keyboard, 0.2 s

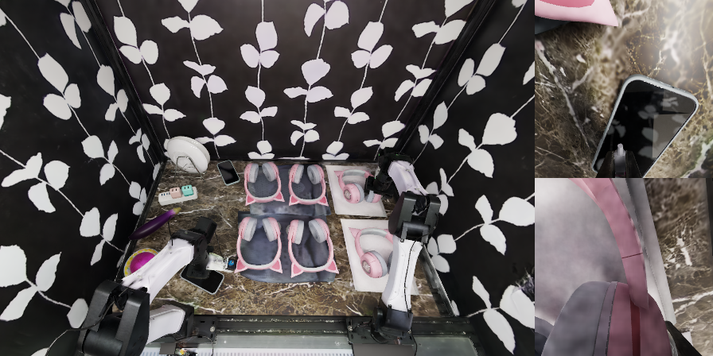R 474 831 597, 10 99 13, 94 -6 -33, 58. L -204 847 287, -2 100 5, -8 5 -100, 10. Camera 897, 1 77 64, 100 -2 0

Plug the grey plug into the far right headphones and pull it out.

R> f2 s1 x40 L> f6 x10
